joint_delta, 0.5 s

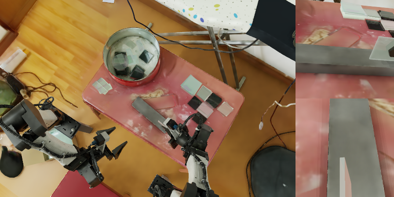R joints 11 88 28 -2 -56 -53, 231 -125 51, 10 86 -49, 98 -16 -8, 7. L joints -106 97 37 -12 -80 -85, 90 17 98, 93 -32 -17, -28 -93 22, 78. Camera 112 -111 1038, 18 12 -98, 54 -84 0

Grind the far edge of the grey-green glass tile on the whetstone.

R612460660214762489499
